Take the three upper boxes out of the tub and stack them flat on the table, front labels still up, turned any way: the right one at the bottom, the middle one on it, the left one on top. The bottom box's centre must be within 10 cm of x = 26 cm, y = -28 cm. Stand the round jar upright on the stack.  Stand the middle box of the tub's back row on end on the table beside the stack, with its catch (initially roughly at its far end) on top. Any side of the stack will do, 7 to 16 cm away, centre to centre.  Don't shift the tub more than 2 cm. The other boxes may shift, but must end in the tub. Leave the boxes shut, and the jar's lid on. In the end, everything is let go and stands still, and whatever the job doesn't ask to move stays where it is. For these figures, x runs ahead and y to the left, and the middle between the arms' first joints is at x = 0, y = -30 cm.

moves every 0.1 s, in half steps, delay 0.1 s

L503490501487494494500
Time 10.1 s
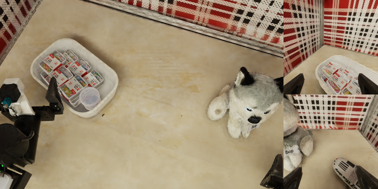C566 R592667281535523591594494466091 L431659333501502600600495499091

L506480504472486489500
L509478507464480483500
L514496510455476482500
L510550505440474488500
L506578500433472491500
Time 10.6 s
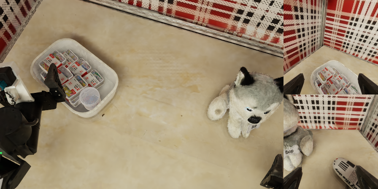C566 R592667281535523591594494466091 L435649336495511599599484507091

L504570494436470489500
L505560496440470488500
L504556494442470487500
L503554490444470487500
L503550486444470487500
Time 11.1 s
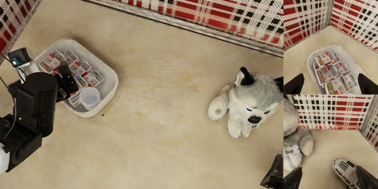C566 R592667281535523591594494466091 L439657339485545588594480526091

L507548485446472486500
L509544484446472486481
L512544481446474486481
L511542479445474484489
L509540478445474484500
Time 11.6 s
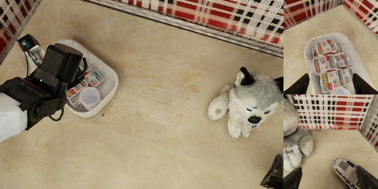C566 R592667281535523591594494466091 L444662342479570568586481546072

L508536476443474485500
L506536476443474485500
L504534475443472485500
L502534471441472485500
L503532469441474485500
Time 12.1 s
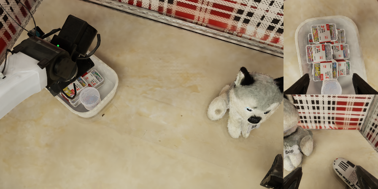C566 R592667281535523591594494466091 L449666344482588543577486562072

L501530468444476487500
L496524465454480491500
L490522461465486498500
L486522462475492503500
L486522469482494504500
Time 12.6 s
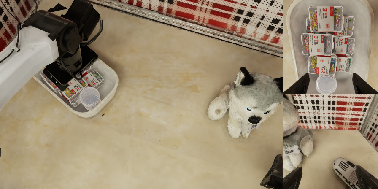C566 R592667281535523591594494466091 L452670344487597522569493572072

L485526478487496505500
L486528480487496505500
L487526481489496504500
L488520485491496503500
L486518486491496505500
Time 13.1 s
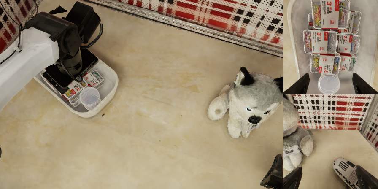C566 R592667281535523591594494466091 L452672342487597519568495573072

L486514486491498505500
L486512486491498505500
L486514486491498505500
L486512486491498505500
L487510488491498505500
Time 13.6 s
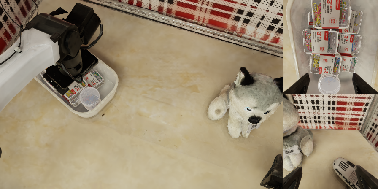C566 R592667281535523591594494466091 L452673342486597518568496573072

L490506491493498505500
L493502494
hold
L499494503
L501494504
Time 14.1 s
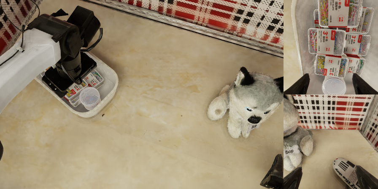C566 R592667281535523591594494466091 L450675340484598514567501574072

L502494506
L502494506
L502494506
L502496506
L501498504
hold
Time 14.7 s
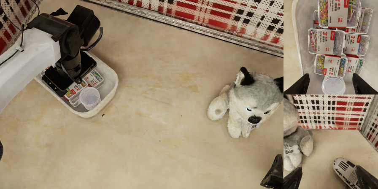C566 R592667281535523591594494466091 L450674341484598514567500574072

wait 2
L501524502
L499546503499498498500
L498546501499498498517
L497536499500498500517
L499518503501498497510
L500508504
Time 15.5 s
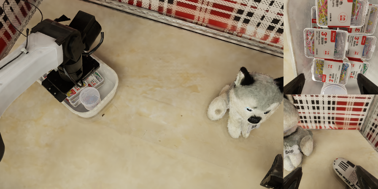C566 R592667281535523591594494466091 L450679341484598514567500574088

L498508501
L497508499
L499520496
L499530498
L502530499
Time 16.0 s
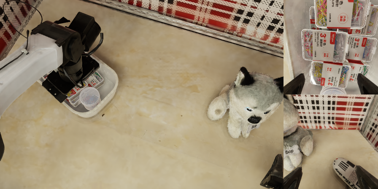C566 R592667281535523591594494466091 L450680341484598515567500575088

L503528501
L502522499
L501518497
L500514496496502501469
L500512496496502501469
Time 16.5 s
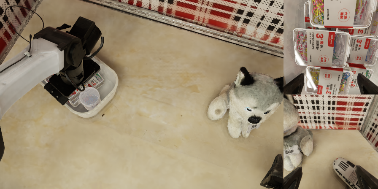C566 R592667281535523591594494466091 L450684341485598516566498575081

L500510496496502501483
L500510496496502501488
L500510496496502501488
L500510496496502501488
L500498496
L500486496
L504440492498504501490
L507394491498510501490
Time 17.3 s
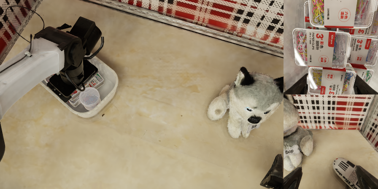C566 R592667281535523591594494466091 L450684341484598515566499575070

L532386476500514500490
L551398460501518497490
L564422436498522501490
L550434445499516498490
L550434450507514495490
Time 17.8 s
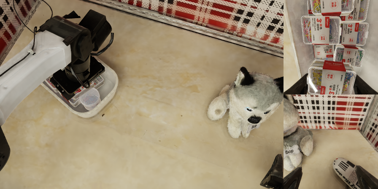C566 R592667281535523591594494466091 L457674336483598512573504569070

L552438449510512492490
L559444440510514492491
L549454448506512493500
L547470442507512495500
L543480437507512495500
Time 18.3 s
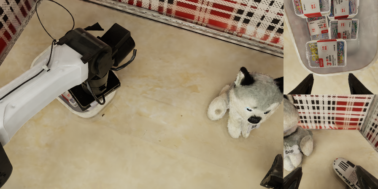C566 R592667281535523591594494466091 L468671327485598515580503560058

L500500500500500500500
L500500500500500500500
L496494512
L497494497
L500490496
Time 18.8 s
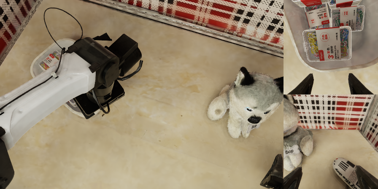C566 R592667281535523591594494466091 L469674324483598513580506559058

L503488497
L503488497
L502462499503500497525
L497436503505498496525
L480430522507494495518
L469436537508492493505
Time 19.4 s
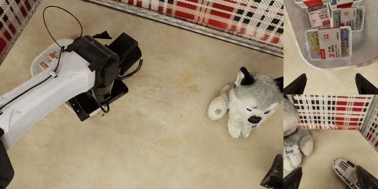C566 R592667281535523591594494466091 L469673323483598512580506559082

L464456530507492495500
L460464532507492495500
L470468528507496495500
L474466529508498493500
L477466530510498492500
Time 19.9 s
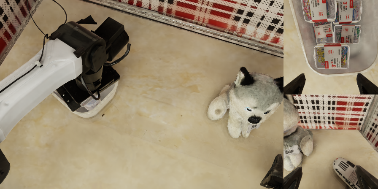C566 R592667281535523591594494466091 L463668329484598513577504564086

L483466528510498492500
L493472522510500492500
L500478517510502492500
L503484514510502492500
L502490512508502493500
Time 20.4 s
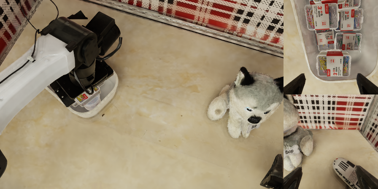C566 R592667281535523591594494466091 L460668332484598514576503565086

L501492508507500495500
L501484508508500493500
L501482508506500493500
L500480506507500495500
L500478506507500495500
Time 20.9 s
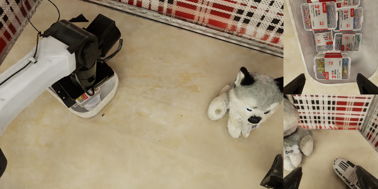C566 R592667281535523591594494466091 L460670332485598514576503565086

L500478506507500495500
L500478506507500495500
L500478506507500495500
L500480504505500496500
L499488503
L499496503
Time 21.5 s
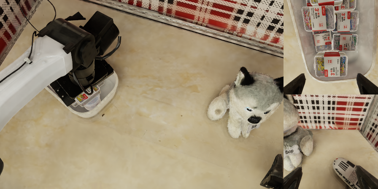C566 R592667281535523591594494466091 L460667333486598517576499565086

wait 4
L502518499
L500536500
L499548498
L499552496
L503540501
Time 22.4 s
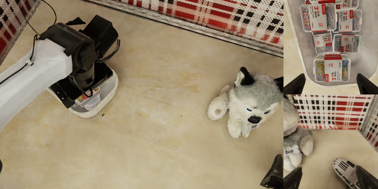C566 R592667281535523591594494466091 L460671333486598517576500565086

L503534503
L503526503
L503522501
L500516500
L499516498
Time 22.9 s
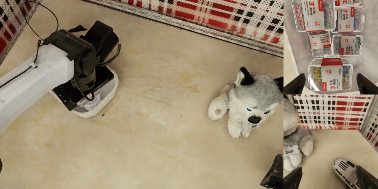C566 R592667281535523591594494466091 L460675333487597518576498565086

L498516494498500501471
L498516494496500501471
L498512494496500501484
L498510494496500501491
L498508494496500501491
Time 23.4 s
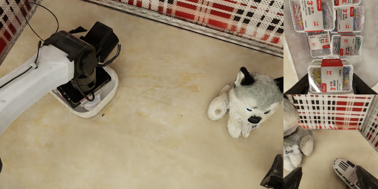C566 R592667281535523591594494466091 L460676334487597519576497565068

L498508494496500501491
L498498494
L498486494
L498460494
L498436494
L500440500
L499458503
L497480497
L497486499
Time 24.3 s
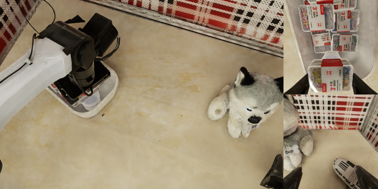C566 R592667281535523591594494466091 L460670333487598517576499565068

L500484504
L502484506
L502486506
L502490506
L499496503
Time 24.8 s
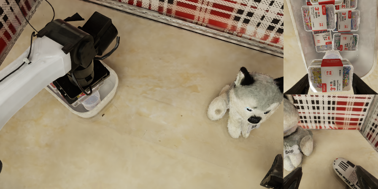C566 R592667281535523591594494466091 L460668333487598516576499565068

hold
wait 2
L517492477502508499490
L534486453502516499490
L544484439502520499490
L554488427504522499490
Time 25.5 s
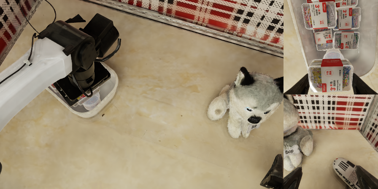C566 R592667281535523591594494466091 L462668330487598516578500563068

L555494424504520499490
L553506425504518499490
L540506447506510498490
L539510449507508495490
L542514446507508495490
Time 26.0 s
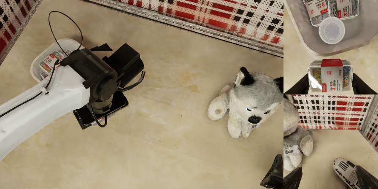C566 R592667281535523591594494466091 L472670316488598516587502549068

L549518437507510495490
L543512450507508495490
L543516450507508495490
L541522451508508493490
L544530441507510495490
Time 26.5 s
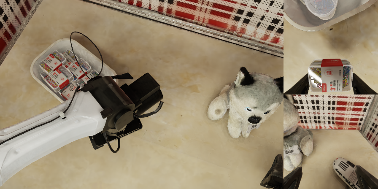C566 R592667281535523591594494466091 L480674305490598517591502542068

L538522452506508493490
L542524452506508493490
L540532453506506493490
L543544444505508496490
L536538453505508496490
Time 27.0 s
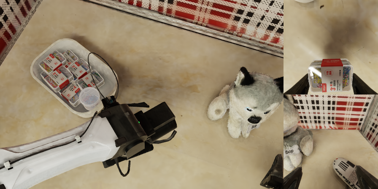C566 R592667281535523591594494466091 L487680295493598519594500534068

L521540477
L504546500
L495548508
L493546511501494504490
L493538509
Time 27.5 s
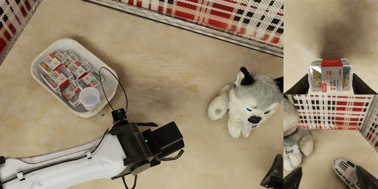C566 R592667281535523591594494466091 L491685290496598520596498529068

L495532508
L492530507
L491530505
L489528504
L489524500
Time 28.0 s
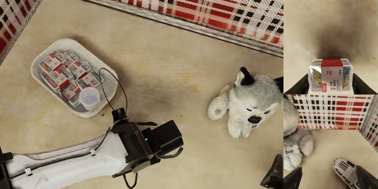C566 R592667281535523591594494466091 L491688292496598521595497531068

L491520499501500504515
L490516497501500504515
L493498492501500504511
L496476484
L486438490500490504500
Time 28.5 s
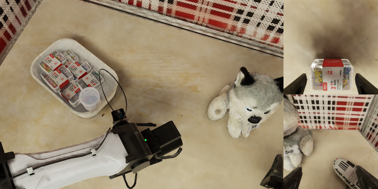C566 R592667281535523591594494466091 L491689292496598521595498531081

L477402500501482502500
L462404525502478499500
L444420540502478499500
L426448555501478502500
L426464559500480504500
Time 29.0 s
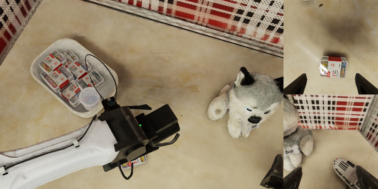C566 R592667281535523591594494466091 L488677295495598521592497538081

L434464558499486503500
L440458558501488502500
L444456561502490499500
L443458559502490499500
L442460558502490499500
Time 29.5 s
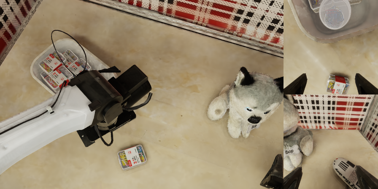C566 R592667281535523591594494466091 L474673309489598518585500552081

L442466558502490499480
L443472559500490500480
L443478559500490500489
L444490561498490501500
L445502559495490504500
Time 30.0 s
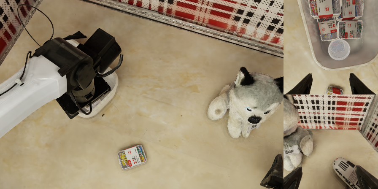C566 R592667281535523591594494466091 L462666323489597520579497561062

L445510559495490504500
L446514561494488502500
L446516561496488501500
L446516562496488501500
L449522559496488501500
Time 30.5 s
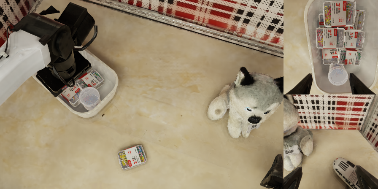C566 R592667281535523591594494466091 L448667339486597518571498571062

L456522555496490501500
L463522544496490500500
L471520536496492500500
L481516524
L491522510
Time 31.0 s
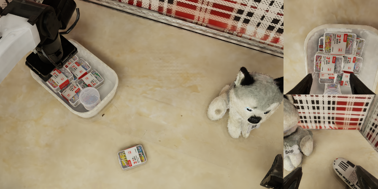C566 R592667281535523591594494466091 L439671350484597516564498577062

L499528498
L502532495
L502534495
L504532499
L504528500
